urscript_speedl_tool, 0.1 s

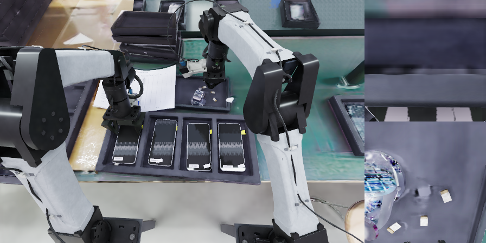R 92 490 425, -1 100 5, 8 -5 100, 24. L -198 530 254, -2 95 -32, 100 1 -5, 78. Camera 551, -2 88 48, 100 3 0

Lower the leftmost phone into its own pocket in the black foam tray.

speedl(in_tool([0.000, 0.000, 0.000, 0.00, 0.00, 0.00]), a=5) # right
rq_move(189) # right
speedl(in_tool([-0.007, 0.000, -0.048, -0.02, 0.10, 0.02]), a=5) # left
rq_move(4) # left
